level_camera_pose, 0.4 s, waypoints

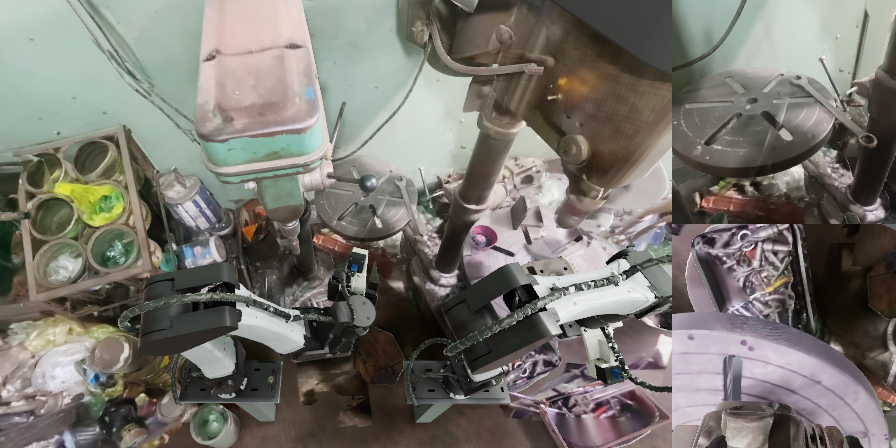R 420 736 261, 1 99 15, -98 3 -17, 52. L 36 733 393, 28 18 94, 96 1 -29, 51. Camera 817, -2 83 56, 100 3 0
R605684315501599515402503483052 L509683348528518594596501471051

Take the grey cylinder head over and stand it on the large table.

R604691315499599514401502483011 L509683348528518594596501471050
